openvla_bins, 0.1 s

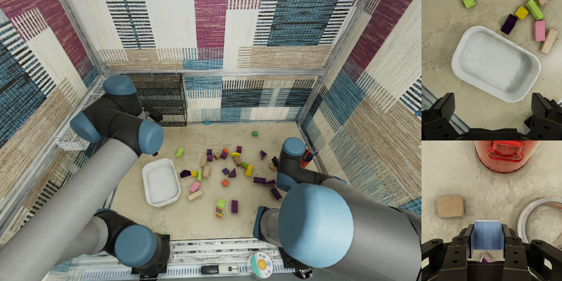R 365 159 906, 19 48 85, 68 56 -47, 27. L -251 31 712, 1 64 77, 76 50 -42, 85. Camera 877, 0 -63 -77

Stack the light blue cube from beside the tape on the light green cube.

128 127 128 128 128 127 31 128 128 128 128 128 128 255
